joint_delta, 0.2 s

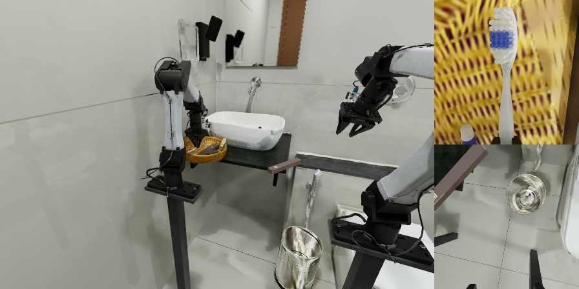R joints 14 63 70 -72 -7 8, 228 -230 225, 37 22 -90, 17 -97 -17, 39. L joints 12 99 61 -41 -2 20, 326 387 41, 17 8 -98, -13 -99 -11, 9. Camera -502 -73 429, 86 36 -38, 39 -92 0

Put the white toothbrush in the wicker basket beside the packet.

R500500500500500500501 L499501500495501501497
